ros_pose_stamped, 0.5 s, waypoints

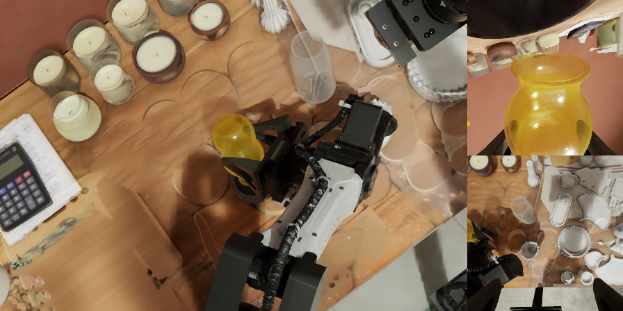R 275 -270 319, 47 -2 -88, -3 -100 0, 94. L 354 -28 130, 85 50 -17, -45 85 27, 60. Camera 6 10 919, 40 -3 -92, -55 -80 -22
right_pose: {position: {x: 0.2752, y: -0.2699, z: 0.3193}, orientation: {x: 0.970, y: -0.012, z: 0.242, w: 0.005}}
right_gripper: {position: 0.0940}
left_pose: {position: {x: 0.3540, y: -0.0278, z: 0.1304}, orientation: {x: -0.100, y: 0.758, z: 0.255, w: 0.592}}
left_gripper: {position: 0.0597}

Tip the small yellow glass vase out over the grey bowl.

right_pose: {position: {x: 0.2751, y: -0.2699, z: 0.3193}, orientation: {x: 0.970, y: -0.012, z: 0.242, w: 0.005}}
left_pose: {position: {x: 0.3539, y: -0.0278, z: 0.1415}, orientation: {x: -0.375, y: 0.665, z: 0.011, w: 0.645}}
left_gripper: {position: 0.0197}
